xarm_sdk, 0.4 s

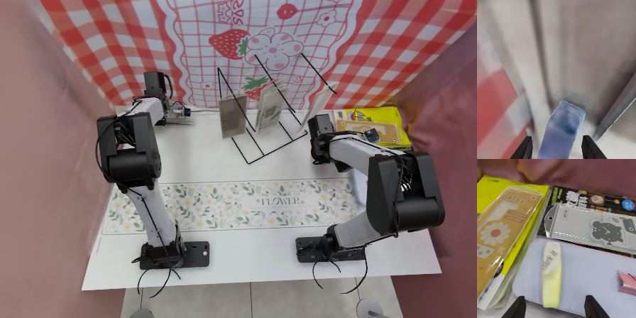R 276 -348 82, 15 -83 -54, -98 -20 4, 51. L 490 334 41, 46 38 -80, -88 7 -47, 43. Camera -30 55 799, 39 -3 -92, -4 -100 1
right.set_servo_cartesian([276.5, -347.5, 81.7, 175.5, -57.1, -74.6])
right.set_gripper_position(457)
left.set_servo_cartesian([489.7, 334.3, 41.4, -149.7, 21.4, -82.5])
left.set_gripper_position(385)

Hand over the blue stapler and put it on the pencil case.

right.set_servo_cartesian([278.6, -346.6, 95.1, 178.6, -58.6, -77.3])
right.set_gripper_position(461)
left.set_servo_cartesian([491.6, 334.4, 42.3, -149.4, 21.1, -82.6])
left.set_gripper_position(377)
